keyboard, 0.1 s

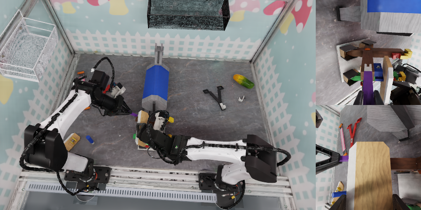R -50 785 330, -49 55 68, 72 69 -4, 56. L -122 772 399, 70 71 -3, 71 -70 -4, 12. Camera 944, 1 87 49, 100 -1 0

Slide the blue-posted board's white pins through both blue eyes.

R> w1 x41 L> x12
